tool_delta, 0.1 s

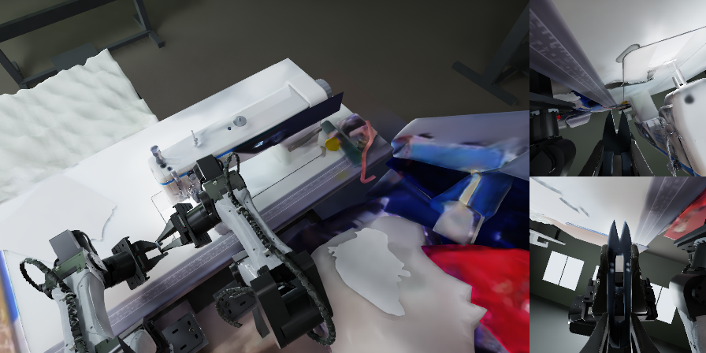R -236 694 275, -83 43 -36, 51 31 -80, 21. L -260 750 280, 52 63 57, -51 -31 80, 23. Camera 862, -2 84 54, 100 2 0

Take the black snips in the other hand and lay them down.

R499500500500500500495 L499498500500499499495
